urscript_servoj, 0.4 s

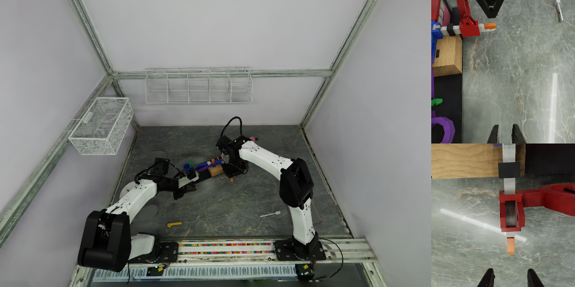R joints 41 120 104 -72 0 18, 314 -40 102, 2 1 -100, 38 -92 0, 31. L joints -8 74 40 -31 45 58, 242 149 117, 18 -75 -64, -97 -25 1, 13. Camera -114 58 871, 64 -2 -77, -2 -100 1
servoj([0.7147, 2.0920, 1.8106, -1.2611, 0.0079, 0.3167]) # right
rq_move(171) # right
servoj([-0.1384, 1.2939, 0.6930, -0.5417, 0.7924, 1.0075]) # left
rq_move(220) # left

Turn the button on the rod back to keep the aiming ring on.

servoj([0.7097, 2.1026, 1.7450, -1.1652, 0.0013, 0.3118]) # right
